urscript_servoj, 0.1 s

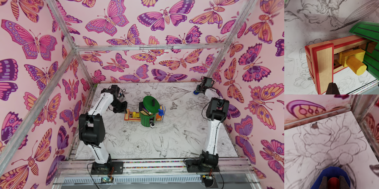R joints -16 149 122 -18 2 3, 636 -494 22, 67 -23 -71, -34 -94 -1, 16. L joints -7 105 87 -69 24 -7, 340 192 123, -1 -41 -91, -1 -91 41, 0. Camera -105 73 888, 62 0 -78, -2 -100 -1
servoj([-0.2738, 2.5927, 2.1364, -0.3197, 0.0412, 0.0469]) # right
rq_move(211) # right
servoj([-0.1227, 1.8284, 1.5178, -1.2066, 0.4125, -0.1297]) # left
rq_move(255) # left

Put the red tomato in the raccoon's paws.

servoj([-0.2732, 2.5540, 2.1189, -0.3403, 0.0421, 0.0469]) # right
rq_move(217) # right
servoj([-0.1165, 1.8451, 1.4717, -1.1469, 0.4134, -0.1181]) # left
